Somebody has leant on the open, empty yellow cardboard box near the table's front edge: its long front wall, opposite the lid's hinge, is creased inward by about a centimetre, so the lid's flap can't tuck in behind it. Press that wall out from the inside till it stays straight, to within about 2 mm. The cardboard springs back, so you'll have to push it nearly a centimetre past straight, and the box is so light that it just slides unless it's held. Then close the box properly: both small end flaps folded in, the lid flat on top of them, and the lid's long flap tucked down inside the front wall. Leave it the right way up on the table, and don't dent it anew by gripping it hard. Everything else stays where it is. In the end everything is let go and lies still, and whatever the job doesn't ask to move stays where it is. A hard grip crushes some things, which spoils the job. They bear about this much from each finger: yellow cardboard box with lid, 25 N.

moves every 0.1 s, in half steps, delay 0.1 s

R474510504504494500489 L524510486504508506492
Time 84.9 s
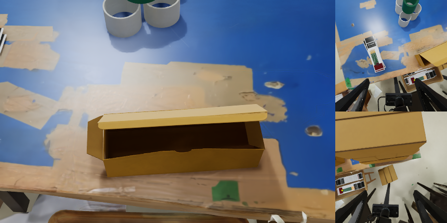C559 R628609275514588545595502467095 L419612352517588544593500464095

R447518507508488501489 L549522474509514510492
R425522511513484501493 L567530462513520515500
R447504511514490498500 L543514473515510511500
R452502514517492497488 L537510481519506511492
R450508519518492499489 L540516485520504513492
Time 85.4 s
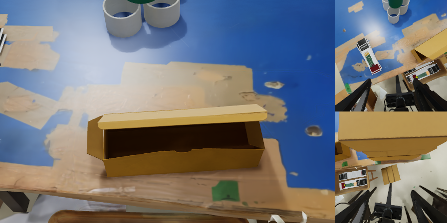C559 R616614275508587549597504477078 L430617346516588545587508452084

R435518519518488499494 L558528473519512517500
R453506517515494500500 L538516484517504512500
R456502520518494499488 L533512489519502511492
R450504524520494500488 L539514487521502512492
R433514523520490500494 L558522473522510514500
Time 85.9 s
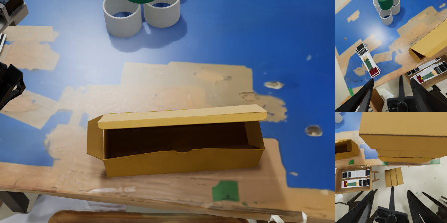C559 R605618276503584554599506487065 L441622340514586549580519443074

R453504518518494499500 L538514484517504510500
R463504530520498500489 L533514489519500511492
R463512540520496500489 L540516489521502512492
R447524546520490500493 L559528476521510516500
R461510539517494501500 L541522487517504512500
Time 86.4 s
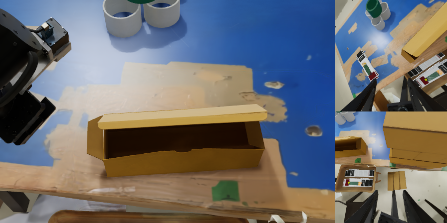C559 R591626279496581559600506499051 L454627332514582555568532434065

R462504542522494501488 L537522490517502512492
R457506549523494502489 L543520486519504511492
R442520551523488502494 L559528476521510516500
R457508542521492503500 L542524484517506512500
R459504548523494503489 L538522488519504513492
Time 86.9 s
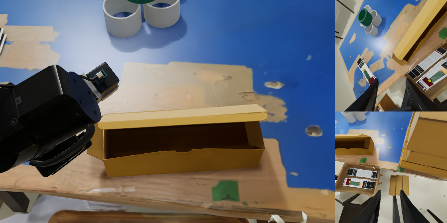C559 R581633285489577563599506509040 L467633325514579560557543430057

R454506550523492503489 L544520484519506513492
R440518552523488503494 L560526474521512516500
R455510543519492502500 L545520483517508512500
R461508555523492503491 L546516494520508509492
R464508567524492504491 L553514499522512510492
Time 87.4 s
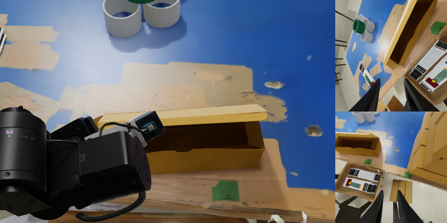C559 R572638290484573567598506517025 L476639320512576564546553429046

R460520572523488503495 L563522497523516512500
R456524579523484503493 L571532503523520517492
R455520583524482504493 L572530514526522516492
R454514585526482505500 L572528525527522514500
R454514585526480505494 L575528524526524516492
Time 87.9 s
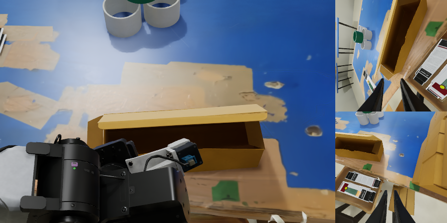C559 R567648301480570569597505523015 L487647320512571569533563429035

R454514585528480506494 L575530524526526516492
R458512580526480505500 L572530521523524517500
R469500561524486506500 L555516518519518511500
R476492555522488505493 L547510517518516508493
R477486551522490505493 L544504515517514505493
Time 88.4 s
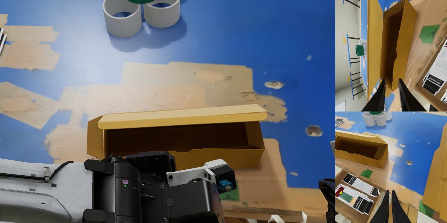C559 R560656313472564572594504533000 L500656322516566573514572432025

R479494548518490504500 L541506516516512507500
R481494544516490503500 L535508515516510509500
R483484543516492503500 L529504513515508506500
R484478541517494505500 L526500511513506506500
R485474539517494505500 L523498512512504503500
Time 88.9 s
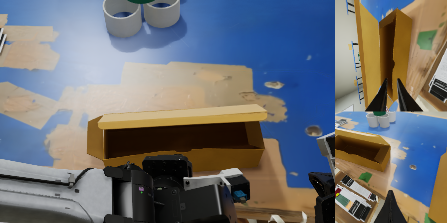C559 R557661318469562572593503538000 L505659323519563575506576435021

R485476539515494505500 L523500512511504505500
R487478538515494505500 L521502512511504505500
R487478538514496504500 L519500511509504504500
R491476531514496504500 L514498508508502501500
R492472527512498503500 L509494509508500501500
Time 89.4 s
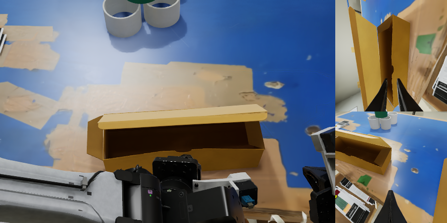C559 R556662320467560573592503540000 L508661324521562576502577437021

R492470523512498503500 L506494507506500501500
R494472524512498503500 L503494508506498501500
R495474522510498502500 L504496506506498501500
R495474522510498502500 L504496506506498501500
R495478517510498502500 L504496506
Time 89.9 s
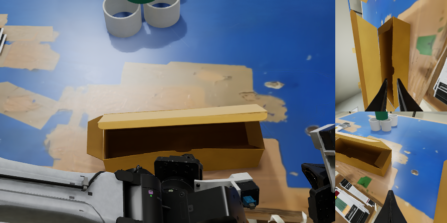C559 R556661322466559574592503540000 L509661324521561577502578438021

R498488510505498502500 L502496505
R498498504 L501496503
hold
hold
hold
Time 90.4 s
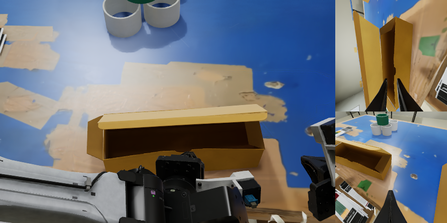C559 R555659323465556575591503541000 L509660325520559578502580439021

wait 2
L497506521502500501500
L494510543504498502500
L491516560
L485522568505498502500
L485530553
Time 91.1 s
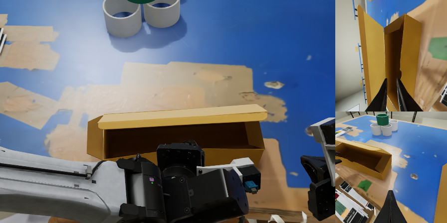C559 R555659323465556575591503541000 L509660333519556580505581442021

L492532538
L499532528499504502505
L499534526497504501505
L499524522496504500515
L495516515493504501513
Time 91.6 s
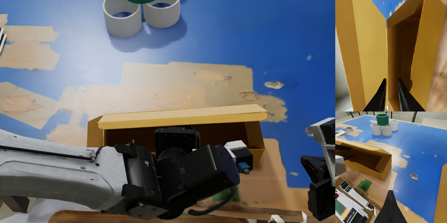C559 R555659323465556575591503541000 L508663340518555582504583444028

L498506510489504500518
L497502507487504499512
L499498508485504500517
L499492508483504499512
L501490507481504498517
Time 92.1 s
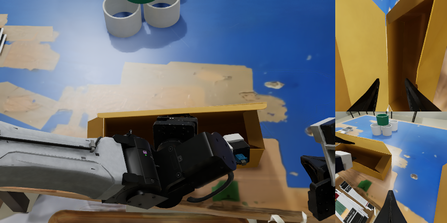C559 R555659323465556575591503541000 L508663344517558580504580441059

L498492505481504498511
L498490505479504497515
L497492503479504497509
L496494498482504496505
L496496494486504496500
